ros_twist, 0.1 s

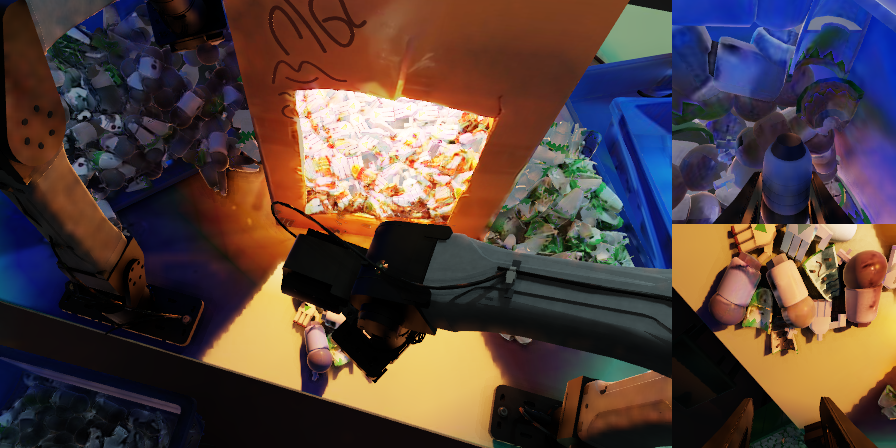R 28 -44 102, 0 -2 -100, 87 -49 1, 49. L 398 330 147, 39 10 -91, 48 -87 11, 32. Camera -113 -30 717, 41 12 -90, 27 -96 0

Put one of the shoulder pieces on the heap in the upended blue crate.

right_twist: {linear: {x: 0.002, y: 0.012, z: -0.105}, angular: {x: 0.01, y: 0.00, z: 0.17}}
right_gripper: {position: 0.048}
left_twist: {linear: {x: 0.000, y: 0.000, z: 0.000}, angular: {x: 0.00, y: 0.00, z: 0.00}}
left_gripper: {position: 0.028}
